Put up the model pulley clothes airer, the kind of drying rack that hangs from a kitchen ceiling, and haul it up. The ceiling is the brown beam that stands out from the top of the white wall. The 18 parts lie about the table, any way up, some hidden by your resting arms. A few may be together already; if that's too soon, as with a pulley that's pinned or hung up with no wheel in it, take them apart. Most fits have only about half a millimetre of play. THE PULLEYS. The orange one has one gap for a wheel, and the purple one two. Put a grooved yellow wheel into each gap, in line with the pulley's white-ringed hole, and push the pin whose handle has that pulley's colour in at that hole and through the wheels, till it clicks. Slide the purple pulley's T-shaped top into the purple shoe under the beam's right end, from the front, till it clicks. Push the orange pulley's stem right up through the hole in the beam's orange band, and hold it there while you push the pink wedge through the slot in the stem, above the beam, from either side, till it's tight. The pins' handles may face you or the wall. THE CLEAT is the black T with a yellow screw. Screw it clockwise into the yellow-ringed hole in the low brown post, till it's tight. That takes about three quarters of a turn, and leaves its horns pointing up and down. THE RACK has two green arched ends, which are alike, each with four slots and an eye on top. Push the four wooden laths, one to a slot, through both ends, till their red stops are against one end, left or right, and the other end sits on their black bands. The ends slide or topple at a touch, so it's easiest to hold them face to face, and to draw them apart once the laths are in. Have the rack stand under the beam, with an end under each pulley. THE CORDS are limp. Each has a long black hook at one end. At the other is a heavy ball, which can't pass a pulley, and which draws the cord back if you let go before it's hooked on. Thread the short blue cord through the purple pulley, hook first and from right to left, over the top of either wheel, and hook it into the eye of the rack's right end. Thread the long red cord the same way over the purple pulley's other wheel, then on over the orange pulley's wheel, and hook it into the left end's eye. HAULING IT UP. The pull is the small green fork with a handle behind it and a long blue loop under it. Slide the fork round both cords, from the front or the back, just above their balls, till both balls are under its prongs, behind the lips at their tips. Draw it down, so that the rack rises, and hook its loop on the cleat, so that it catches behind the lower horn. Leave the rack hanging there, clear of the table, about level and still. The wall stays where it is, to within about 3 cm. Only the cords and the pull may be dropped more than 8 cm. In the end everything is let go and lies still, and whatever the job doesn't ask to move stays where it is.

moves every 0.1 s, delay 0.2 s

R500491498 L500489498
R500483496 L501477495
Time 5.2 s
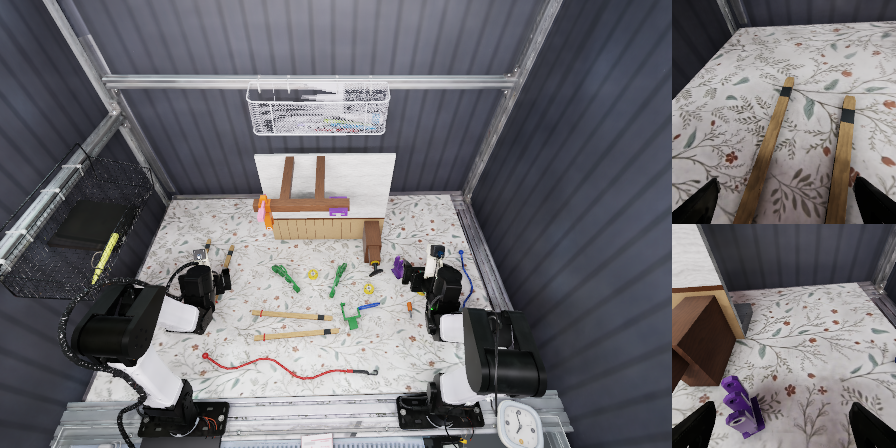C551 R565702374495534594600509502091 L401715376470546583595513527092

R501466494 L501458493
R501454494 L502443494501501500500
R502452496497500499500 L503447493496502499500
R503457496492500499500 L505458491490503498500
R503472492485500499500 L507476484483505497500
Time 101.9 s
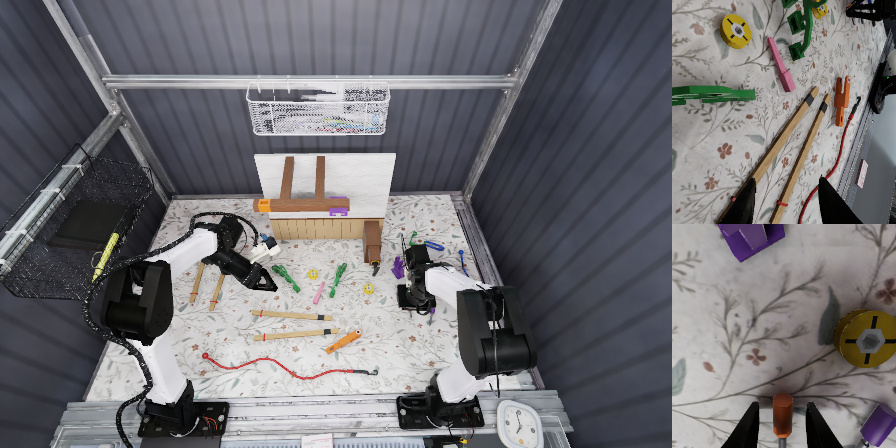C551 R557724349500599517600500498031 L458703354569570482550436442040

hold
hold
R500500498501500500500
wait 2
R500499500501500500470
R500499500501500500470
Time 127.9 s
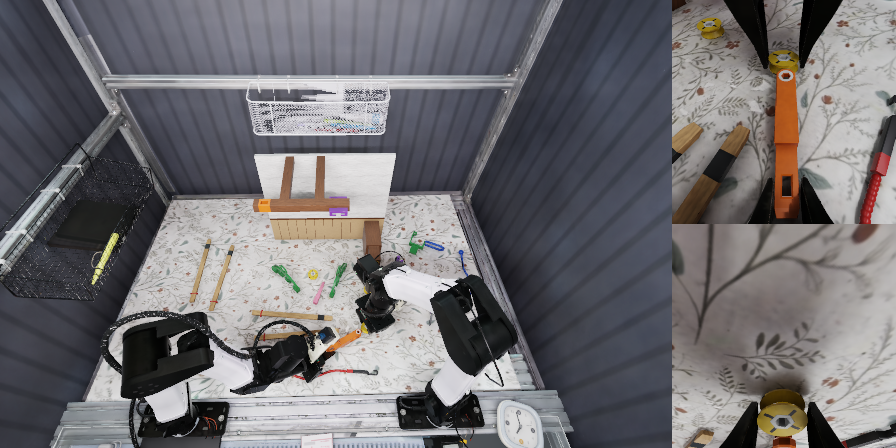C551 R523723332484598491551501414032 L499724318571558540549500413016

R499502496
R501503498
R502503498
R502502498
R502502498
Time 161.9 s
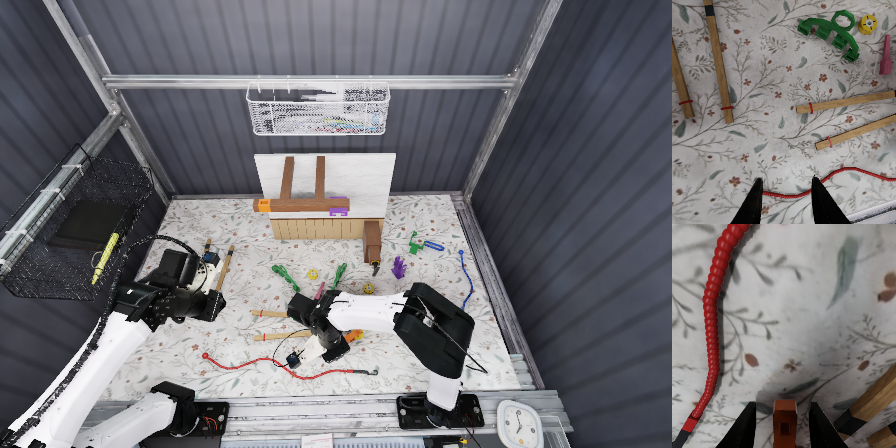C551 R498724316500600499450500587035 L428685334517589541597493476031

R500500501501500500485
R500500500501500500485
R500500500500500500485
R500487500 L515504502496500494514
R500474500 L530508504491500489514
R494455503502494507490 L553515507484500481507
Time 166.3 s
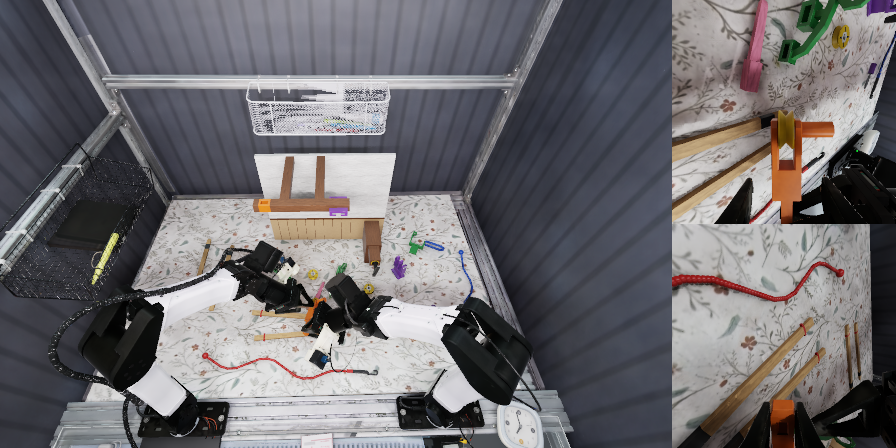C551 R481708324425566502437429531015 L482706340567574498574433498044

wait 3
L502502499
L505503498
L508506499
L510508502
L509508505
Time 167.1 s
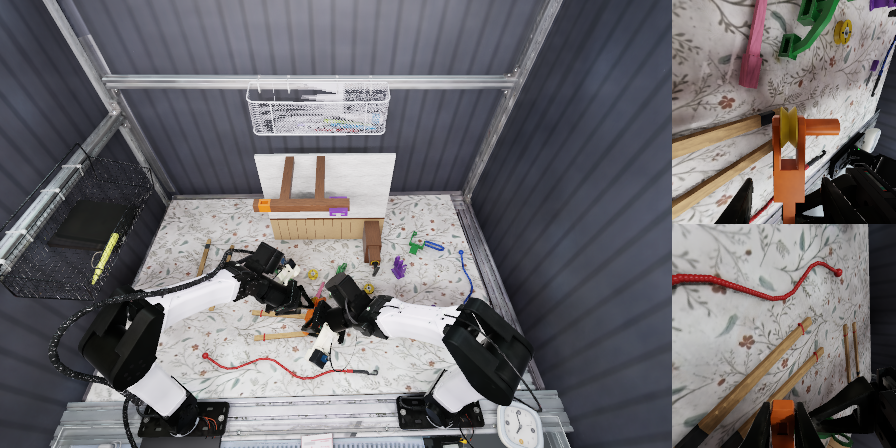C551 R481707324425566502437428531015 L483706338567574496574433497044

L508509507501497500500
L507508508501496500500
L508508508502496500500
L505506508502497500500
L505505508502497500500
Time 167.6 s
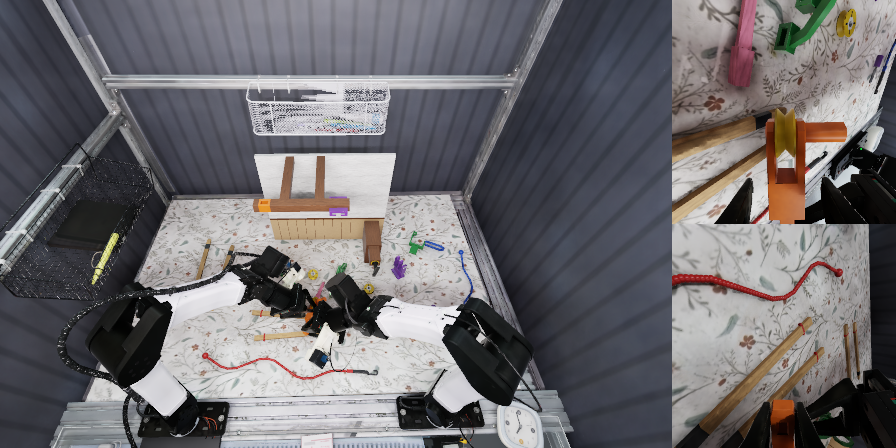C551 R481707324425566502437429531015 L485709338567574496574433497044

L505505509502497500500
L504504508501497500500
L503503507501497500500
L502502507501497500500
L502501508502497500500
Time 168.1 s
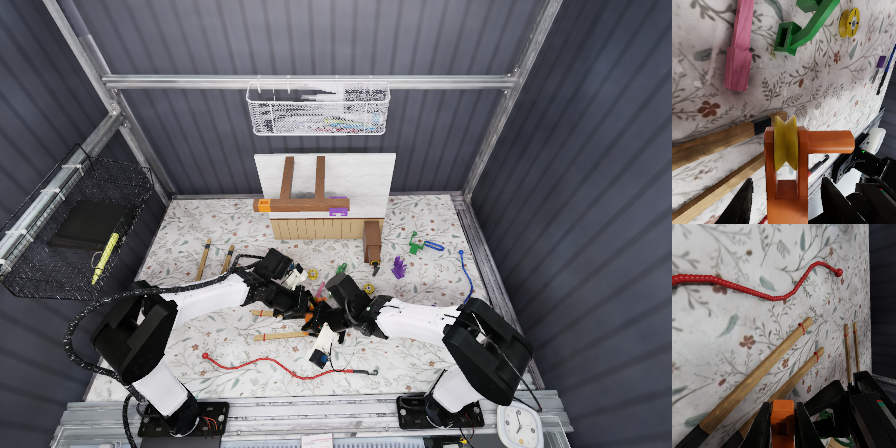C551 R481707324425566502437429531015 L487711338567574496574433497044

L502501507502497500500
L502501507502497500500
L501501506
L500502504
L500501502
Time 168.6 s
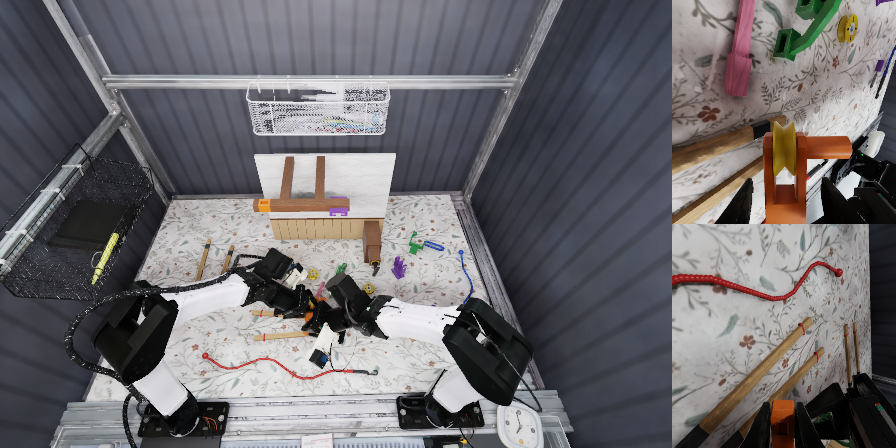C551 R481707324425566502437429531015 L487710339567574498574433498044

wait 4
L500501499499500500500
L501501498498501499500
L501501498
hold
L501499499499501499460
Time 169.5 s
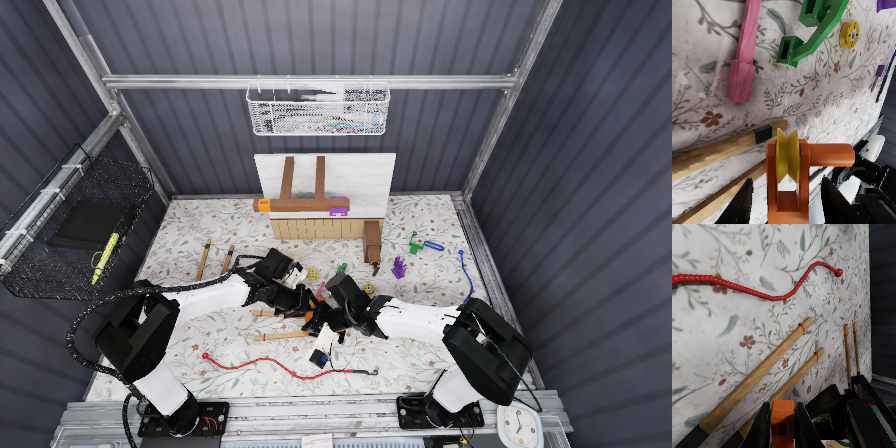C551 R481707324425566502437429531015 L487712340567575499575433499044

L501498499499501499460
L501499499499501499476
L500499499499500500476
L500499499499500500476
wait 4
R500501500500501500517
R500500500500501500517
R500500500500501500514
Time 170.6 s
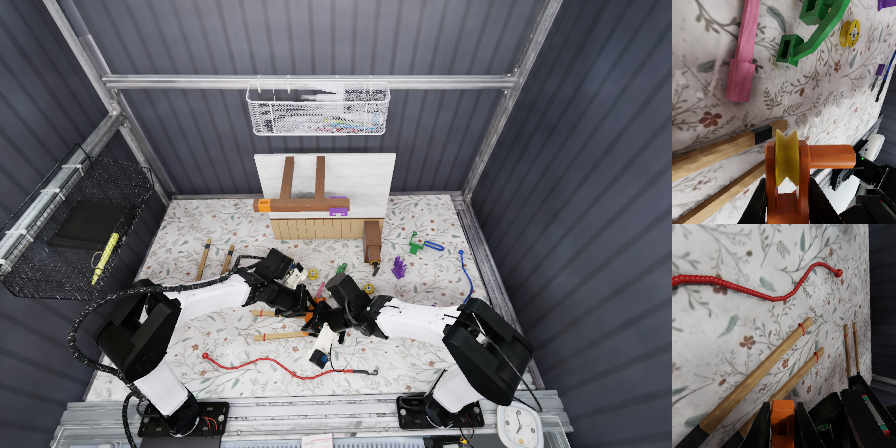C551 R481707324425566502437428531017 L487711339567574498574433499025

L501498502
L502497503
L502497503
L502497503
R501501499 L502498503
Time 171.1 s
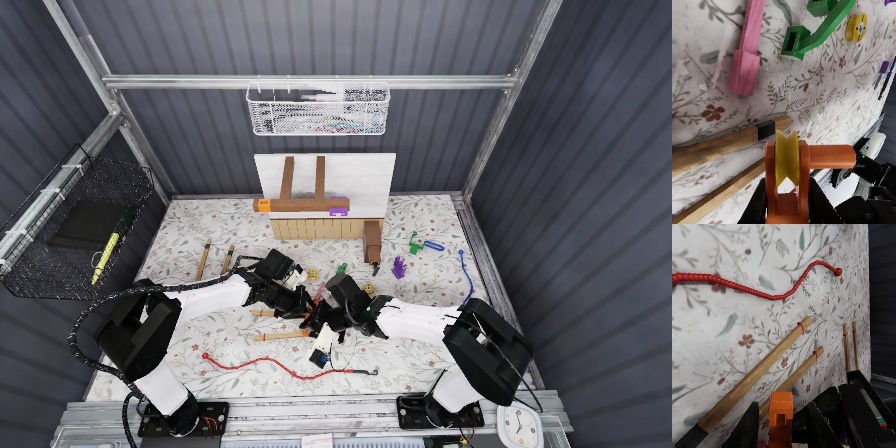C551 R481707324425566502437428531031 L487712338566575496575434500025

R504498499 L502498503
R508496499 L501498503
R513492498 L501498502
R519492497 L501499502
R522490495498498498500
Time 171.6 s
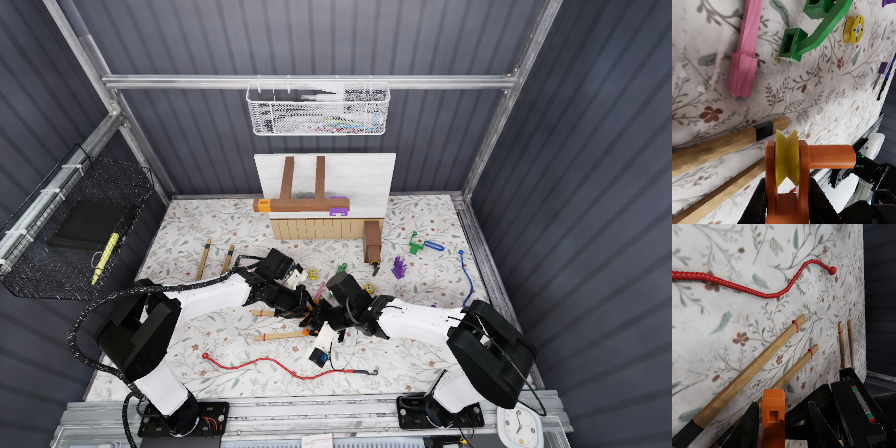C551 R482704325424565504439427531031 L487711339567574497574433500025

R524489493497497498500
R518497490496496498500
R510503488496495498500
R504506488496495498500
R503507489496495498500
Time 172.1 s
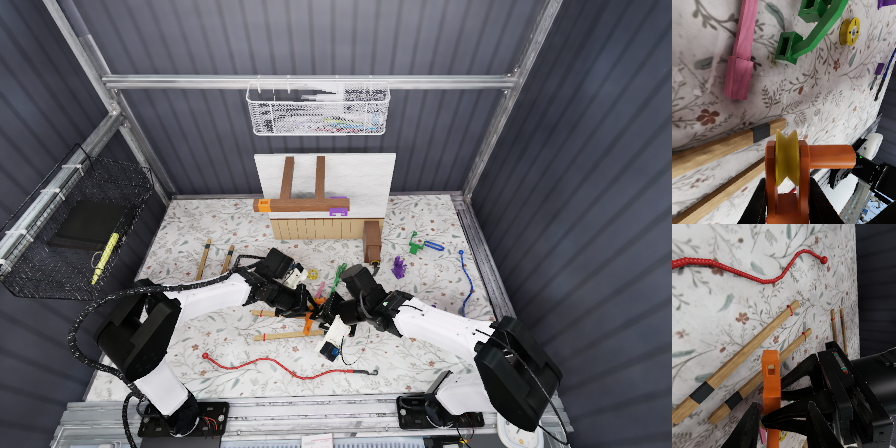C551 R489699327424565507440426531031 L488711339567574497574433499025

R502506490496496498500
R502505491496496498500
R501505493497497499500
R501503495498498499500
R500502498
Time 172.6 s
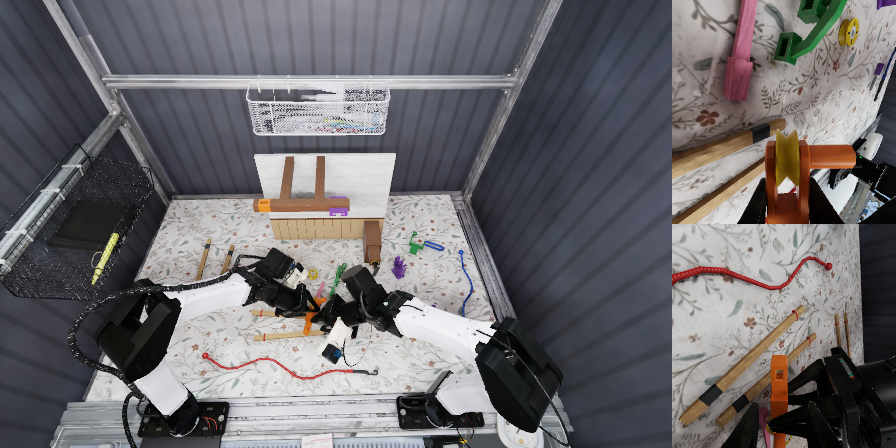C551 R489700325425566504438428531031 L488711339567574497574433499025

R500502499
hold
hold
hold
hold
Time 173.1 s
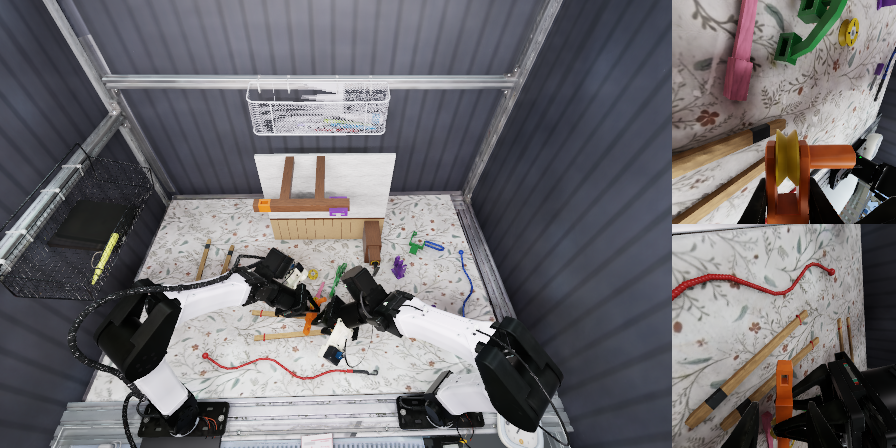C551 R490700324425566502437428531031 L488711339567574497574433499025

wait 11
R499501502498505503500 L494493502495496498490
R497501502497511506500 L488486504490492496490
R496503505494520510500 L480473505482486494490
R498505506492528513500 L474461505475481491490
R496500510492533516500 L474449505470479488490
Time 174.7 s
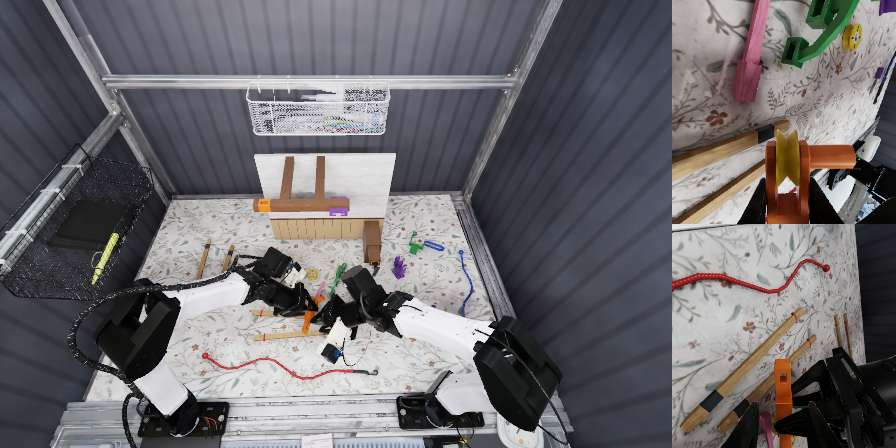C551 R489701324423564505442428538031 L484711341568574497574433508025

R493494516493537519500 L476443505468478486490
R492490520494540521500 L478445504466478486490
R493488522494541522500 L479449501463479486490
R495488524494543523500 L482451502462479485490
R497489526493544524500 L485451506461480484490
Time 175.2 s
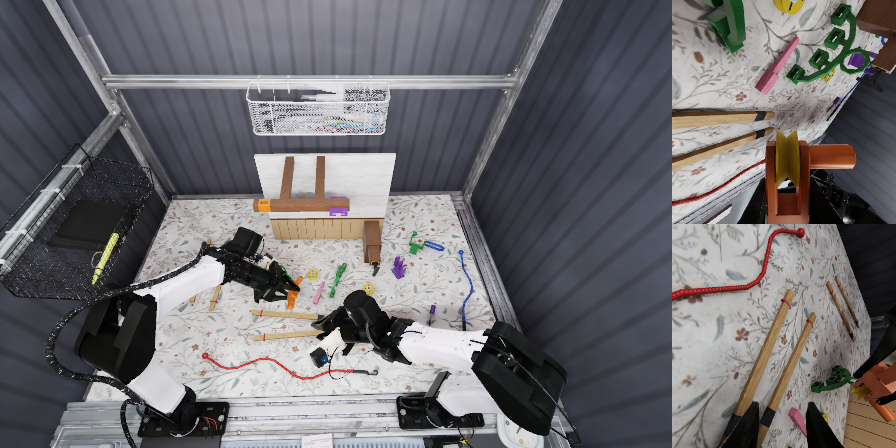C551 R488706324421556526468428561031 L474697348576565498559433546025

R500490525493544524500 L488455511460480483490
R502489525493545524500 L489459515458481482490
R503487525493545525500 L492466520457481481490
R505487524493545525500 L494468524456481481490
R504485525494546526500 L497463527457482480490
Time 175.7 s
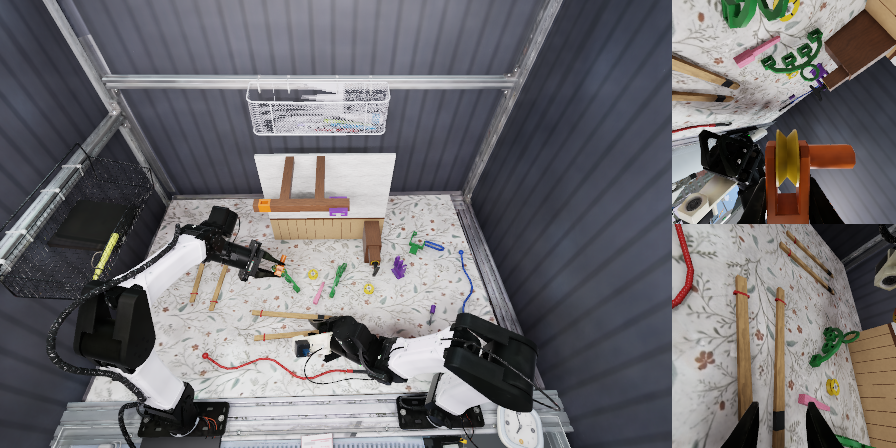C551 R484709327432547557516434574031 L466682359587550500528452584025

R503482524495546527500 L497458530457482479490
R503484523495546527500 L498453522463486481490
R508489520494545525500 L498450515468490484490
R511495518493543522500 L500454505477495488490
R514500515493541519500 L501459498482498491490
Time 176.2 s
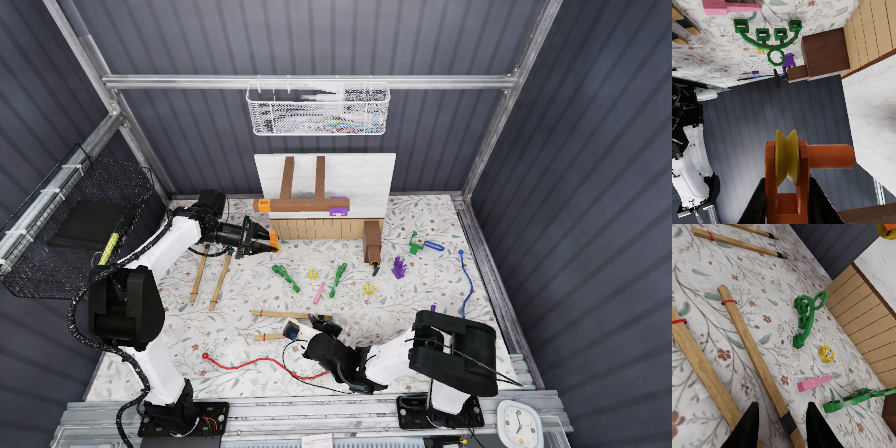C551 R481707333455540580564451560031 L463670372593535505501484599025

R516504512493538515500 L501475492485500493490
R518506509494536513500 L501487491486500494490
R519507507495533511500 L501494492488500494490
R520508506495532509500 L501495493489500495490
R521508506496531508500 L501495493490501495490
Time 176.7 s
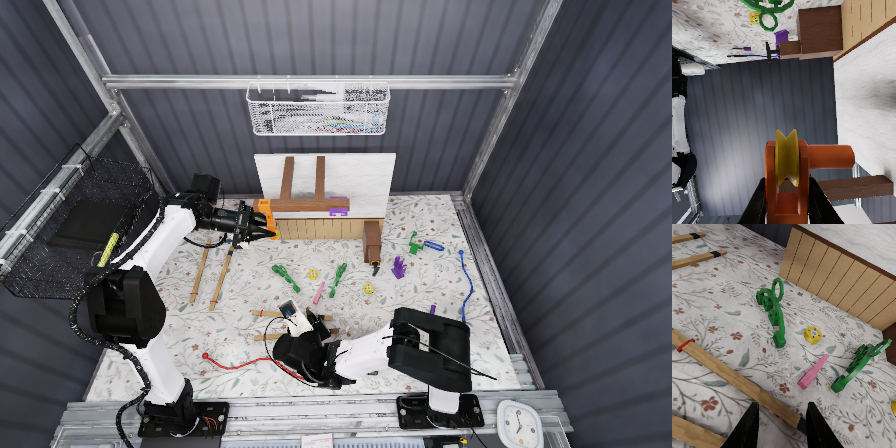C551 R479707337479542588590473534031 L464661373595532505498490600025

R521507506496530507500 L501494493491501495490
R521507506496531507500 L500495495493501495490
R520508507495531507500 L500495497495500497490
R522510509495533507500 L500497499497500498490
R526513511494534507500
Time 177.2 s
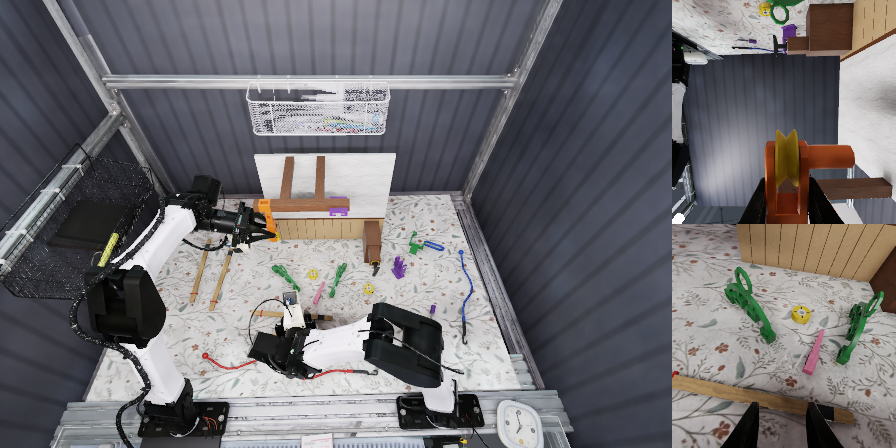C551 R476709339501551586600491504031 L464660372596529502498498600025

R530521515495528504500
R532527517496522501500
R531528515498513497500
R523524514500507496500
R515514508501503496500
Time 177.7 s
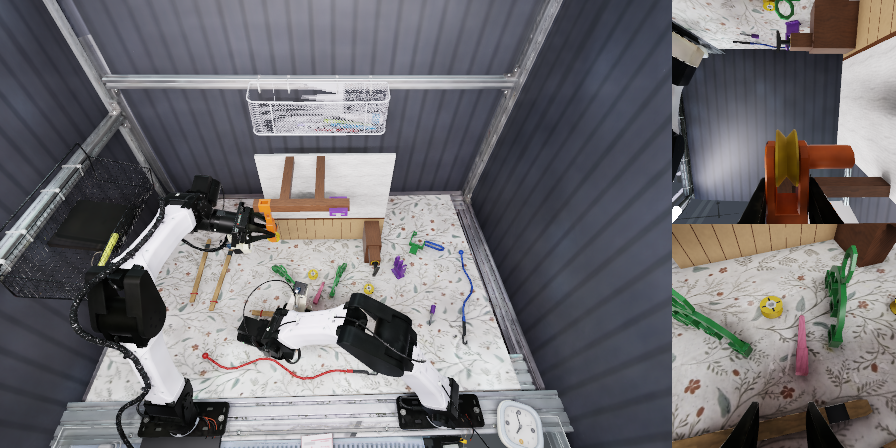C551 R481716346524559577595503468031 L464660372596528502498501600025

R511509503501501496500
R511507500501500494500
R512506500501500494500
R512506499501500493500
R513506499501500493500
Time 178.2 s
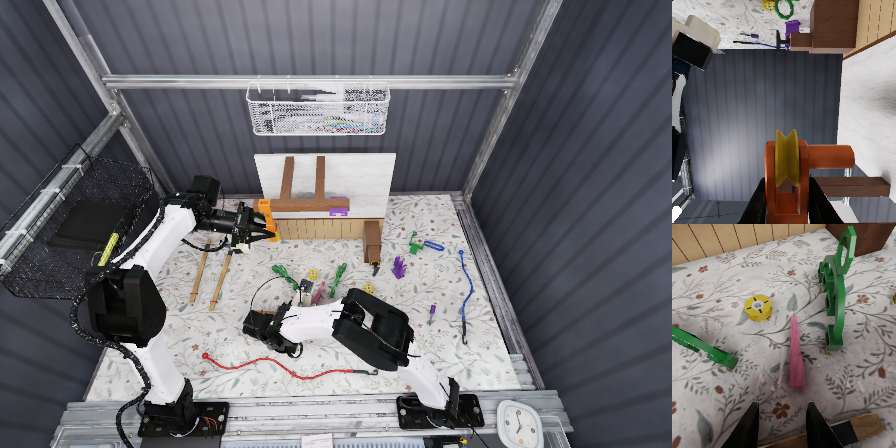C551 R481718348525560576594505466031 L464660372596528502498501600025

R512505500501500494500
R509502500501500495500
R505498502502500497500
R503496502502500497500
R503496502502500498500
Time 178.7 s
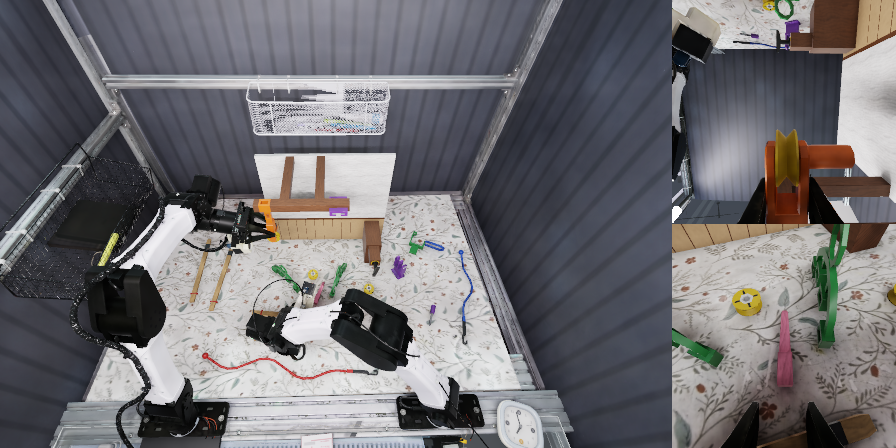C551 R484721347527560576594502465031 L464660372596528502498501600025

R502497501
R501498501
hold
hold
hold
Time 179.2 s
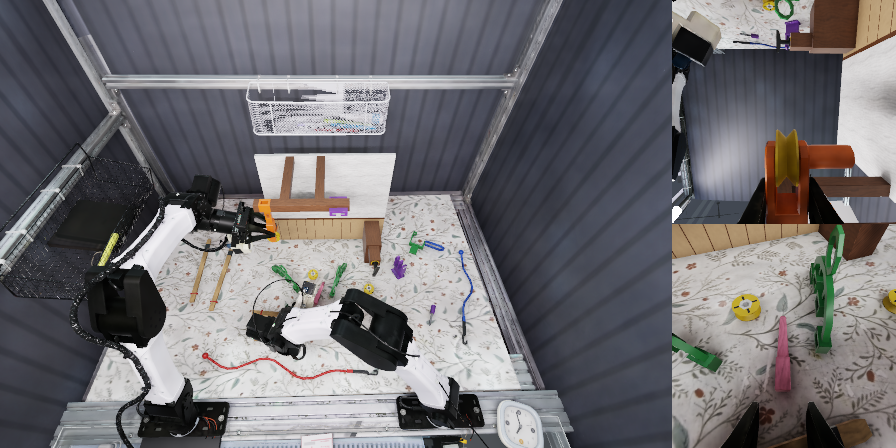C551 R484720348528558577594501465031 L464660372596528502498501600025

hold
R501502504
R502504507500499500500
R503507511
R502507512
R498506511501499503500
R496505509501498503500
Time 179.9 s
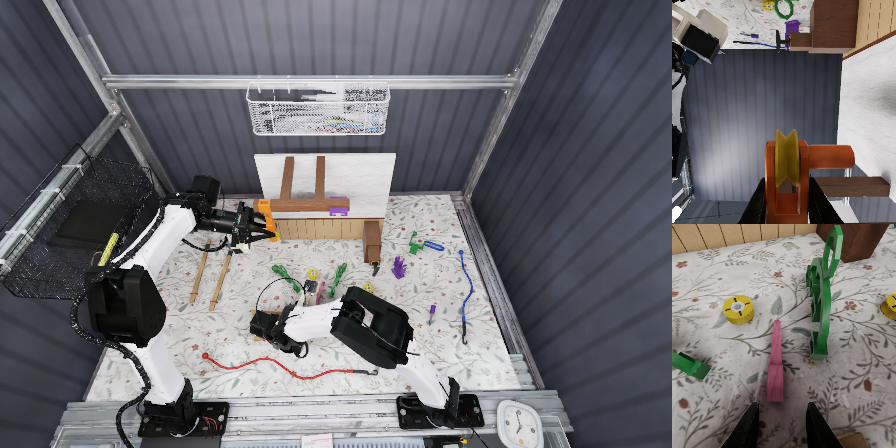C551 R487722350530557576594498465031 L464660372596528502498500600025

R495505508501499503500
R495506508501499503500
R495504506501499503500
R496505505501499503500
R496505505
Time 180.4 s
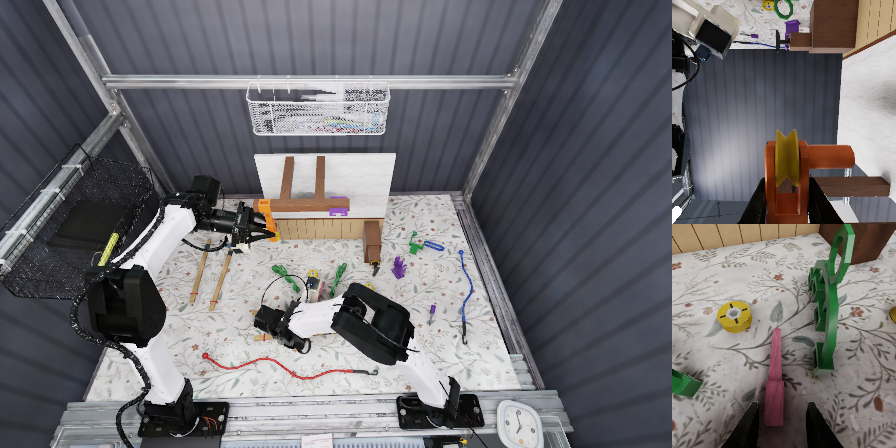C551 R488723353529557577594498466031 L464660372596528502498500600025

R496504504
R496503503
R496502502
R496502501
R496502501
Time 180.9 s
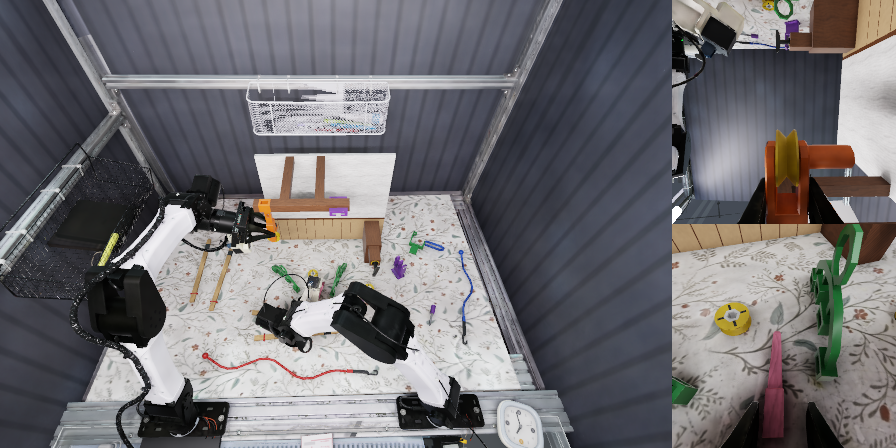C551 R488724354529557577594498467031 L464660372596528502498500600025

R496502501
R496502500
R497502500
R498501500
R499501499
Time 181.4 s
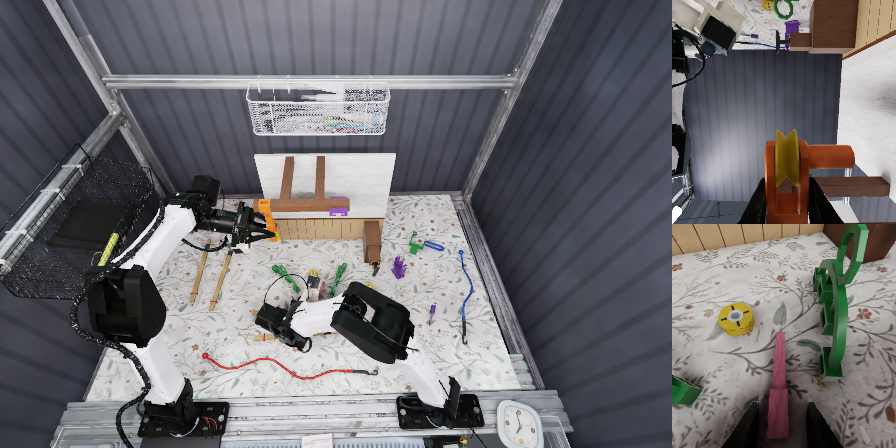C551 R487724355528557577594499467031 L464660372596528502498500600025

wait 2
R499501499
R498501499
R498501499
hold
R499501500499500501469
R498501500499500501469
R498501499499500500488
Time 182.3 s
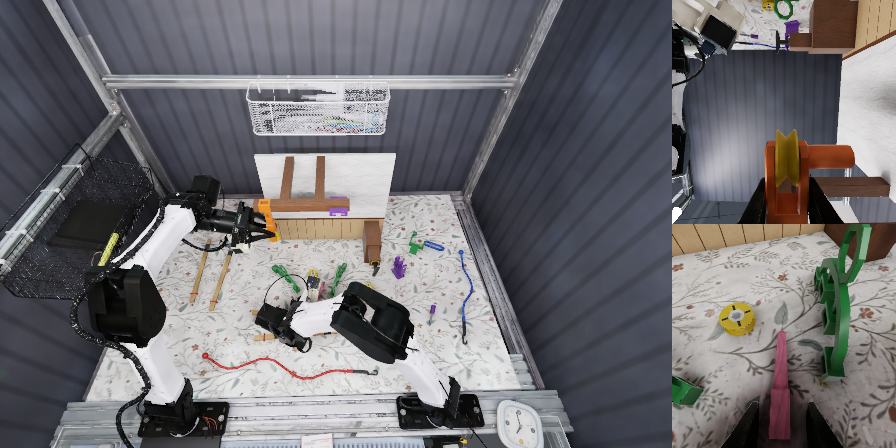C551 R487724355527557578594500467022 L464660372596528502498500600025

R498501499499500500488
R499500500499500500488
R499486500
R499473500
R493450497501499510490
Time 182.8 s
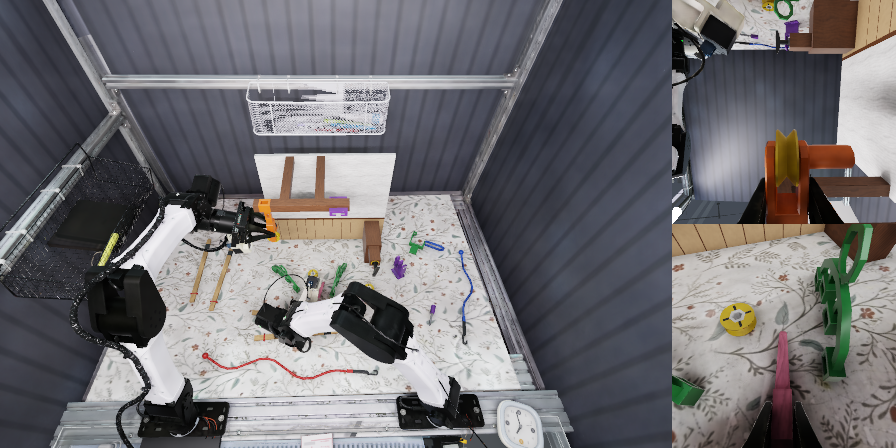C551 R487724355527557577594500467013 L464660372596528502498500600025

R488429496503498520490
R483416493506496532490
R482416491507494538490
R482429487507493540490
R478438487507491541490
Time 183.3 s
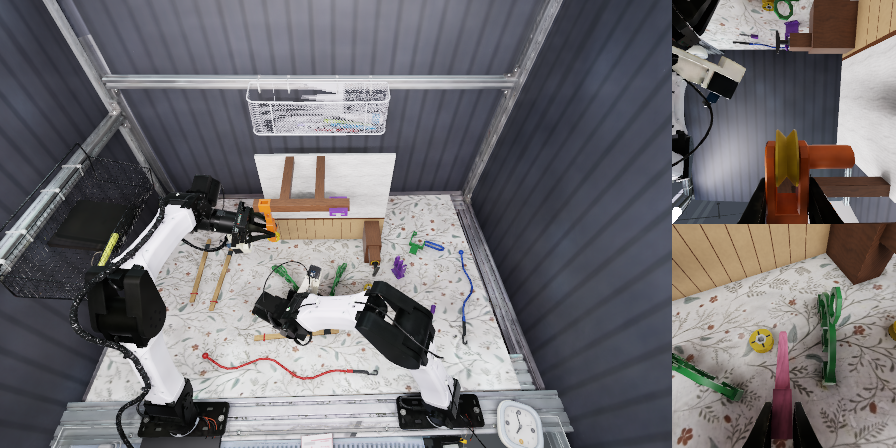C551 R485707354517559579594516468013 L464660372596528502498500600025

R475439488507491543490
R473435489508491545490
R471430490509492548490
R471427490509492549490
R472426489509491550490
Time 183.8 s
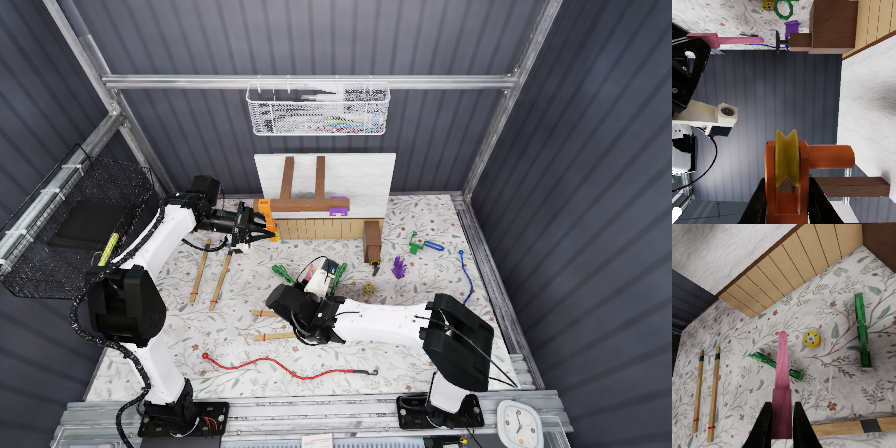C551 R480686349481552583576561479013 L464660372596528502498500600025

R473423489509491550490
R475421488509491550490
R476419487510491550490
R481424487509492545490
R485429487508493541490
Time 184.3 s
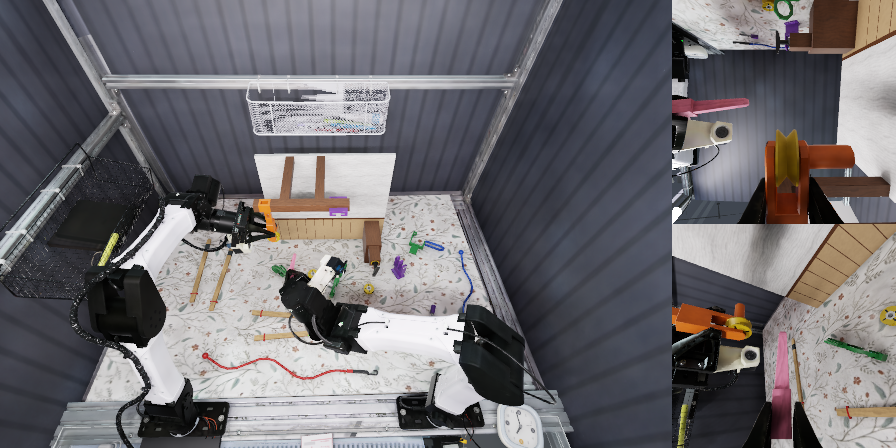C551 R472668346455530584540591489013 L464660372596528502498500600025

R490436489508494535490
R494442490507495531490
R499452492506496524490
R501461492505496518490
R502468493505497514490
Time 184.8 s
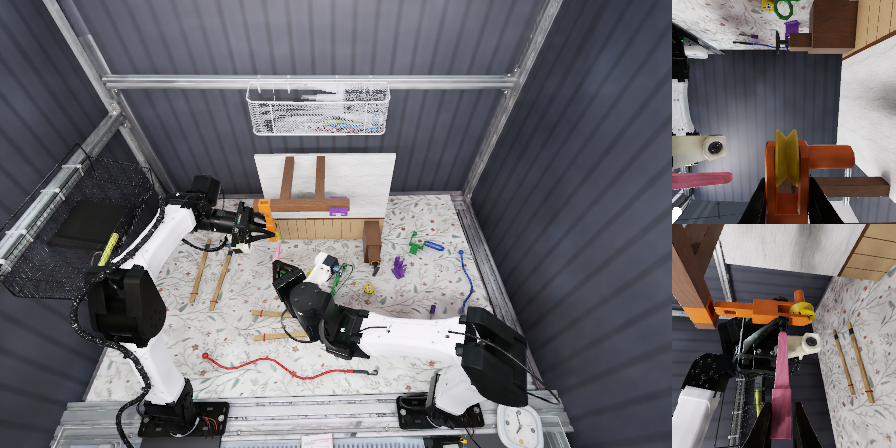C551 R467657344446512583513599494013 L464660372596528502498500600025

R503471493505497511490
R503472493504497511490
R503473493504497510490
R503474494504498509490
R502479496503499507490
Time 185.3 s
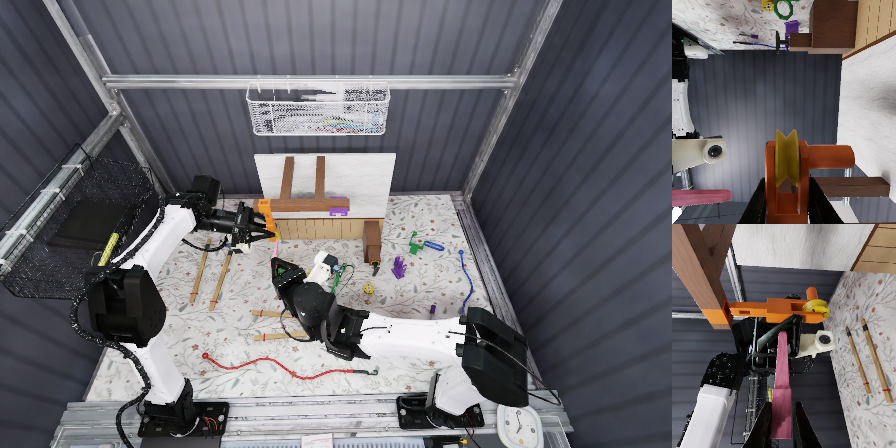C551 R466654344444507583507600496013 L464660372596528502498500600025

R501488498502499505490
R500496499
hold
hold
hold
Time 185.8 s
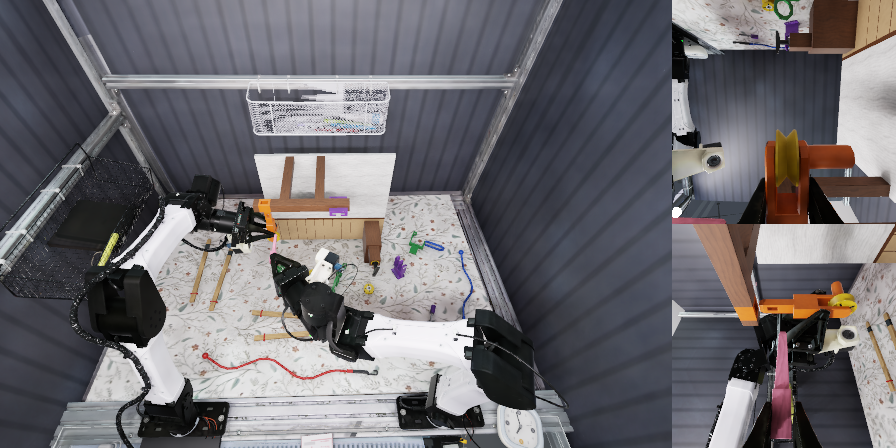C551 R467648342442500582499600499013 L464660372596528502498500600025

L499498500
L499498500500501501490
L499497500
L499498500
L499502499
L500502499
